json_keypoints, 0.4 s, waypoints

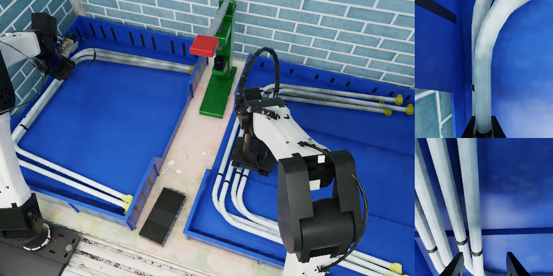R 308 -153 61, -1 0 -100, -5 -100 0, 44. L 479 517 43, 31 32 -89, -1 -94 -34, 13. Camera -63 -160 800, 50 17 -85, 29 -96 -1
{"right": {"points": [309.6, -152.5, 181.3, 309.7, -120.9, 61.3, 306.2, -184.6, 61.4]}, "left": {"points": [441.7, 478.4, 150.0, 478.7, 501.7, 37.0, 479.0, 532.9, 48.5]}}

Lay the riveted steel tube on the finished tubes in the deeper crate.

{"right": {"points": [309.8, -152.5, 171.6, 308.6, -120.8, 51.6, 305.6, -184.5, 51.7]}, "left": {"points": [440.8, 477.8, 151.8, 477.6, 495.7, 36.8, 477.9, 538.3, 52.5]}}
